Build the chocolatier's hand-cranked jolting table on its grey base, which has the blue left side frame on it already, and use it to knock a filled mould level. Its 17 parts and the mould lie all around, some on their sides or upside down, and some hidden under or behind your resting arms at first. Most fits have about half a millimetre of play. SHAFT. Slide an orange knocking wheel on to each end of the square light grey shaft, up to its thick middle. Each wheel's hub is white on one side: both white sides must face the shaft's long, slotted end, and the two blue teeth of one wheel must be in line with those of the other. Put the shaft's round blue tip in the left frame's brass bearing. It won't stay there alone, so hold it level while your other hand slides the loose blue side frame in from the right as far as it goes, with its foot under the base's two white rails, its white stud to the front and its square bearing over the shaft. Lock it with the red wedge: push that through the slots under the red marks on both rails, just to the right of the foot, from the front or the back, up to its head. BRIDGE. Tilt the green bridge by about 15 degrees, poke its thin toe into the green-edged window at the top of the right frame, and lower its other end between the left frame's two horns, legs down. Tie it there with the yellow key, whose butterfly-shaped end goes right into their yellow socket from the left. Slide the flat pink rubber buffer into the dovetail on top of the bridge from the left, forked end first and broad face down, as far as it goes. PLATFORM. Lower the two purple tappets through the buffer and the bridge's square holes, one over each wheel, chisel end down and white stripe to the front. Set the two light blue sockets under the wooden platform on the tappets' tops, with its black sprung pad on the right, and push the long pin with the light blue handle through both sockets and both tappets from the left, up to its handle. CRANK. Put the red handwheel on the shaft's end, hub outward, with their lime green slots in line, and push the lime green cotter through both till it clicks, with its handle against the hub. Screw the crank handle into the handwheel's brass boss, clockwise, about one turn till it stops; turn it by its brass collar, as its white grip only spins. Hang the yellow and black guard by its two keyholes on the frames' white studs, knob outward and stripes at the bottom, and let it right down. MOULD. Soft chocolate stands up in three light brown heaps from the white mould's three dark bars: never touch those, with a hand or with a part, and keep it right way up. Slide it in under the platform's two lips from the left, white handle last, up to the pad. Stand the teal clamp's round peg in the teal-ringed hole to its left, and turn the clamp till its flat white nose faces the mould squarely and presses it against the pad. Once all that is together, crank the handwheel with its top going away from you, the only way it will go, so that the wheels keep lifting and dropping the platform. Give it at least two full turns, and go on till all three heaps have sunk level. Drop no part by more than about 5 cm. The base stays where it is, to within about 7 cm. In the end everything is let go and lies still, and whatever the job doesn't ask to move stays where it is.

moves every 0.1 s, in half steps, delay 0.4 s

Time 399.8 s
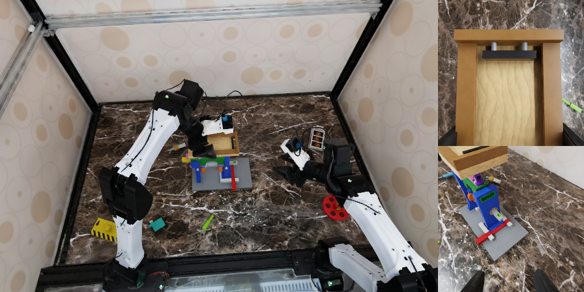C557 R547685351433553551561500579047 L495680362550587501507497400080

L486482501506500502490
L486482501506500502490
L486482499
L490482497
L494484496
